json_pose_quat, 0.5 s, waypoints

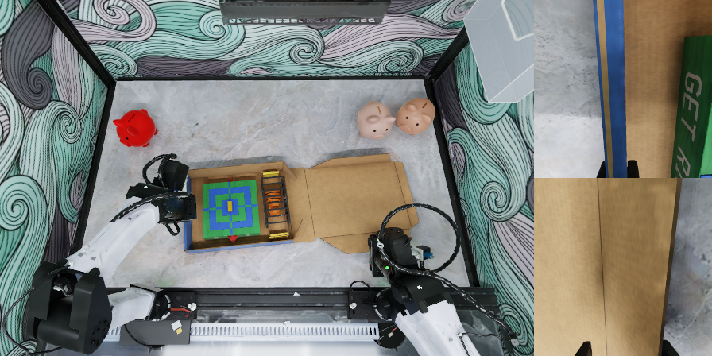R 157 -289 37, 49 -4 -87, -87 -8 -49, 42. L 250 244 50, 13 1 -99, 10 -100 1, 9. Camera 39 10 893, 35 0 -94, 0 -100 0
{"right": {"position": [0.157, -0.289, 0.037], "rotation": [0.159, -0.707, 0.660, -0.199], "gripper": 0.042}, "left": {"position": [0.250, 0.244, 0.050], "rotation": [0.000, -0.997, -0.048, -0.065], "gripper": 0.009}}

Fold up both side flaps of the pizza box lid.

{"right": {"position": [0.184, -0.284, 0.062], "rotation": [0.163, -0.708, 0.658, -0.198], "gripper": 0.029}, "left": {"gripper": 0.000}}
